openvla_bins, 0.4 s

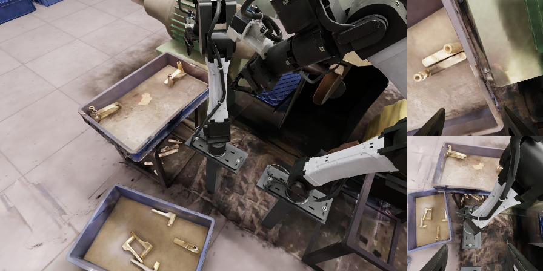R 88 -135 488, -56 7 83, 55 -72 43, 65. L -30 -353 895, -18 49 86, 87 -32 37, 65. Camera 1031, 0 -60 -80

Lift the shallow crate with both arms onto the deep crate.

45 151 146 127 126 108 180 111 124 144 141 99 117 178
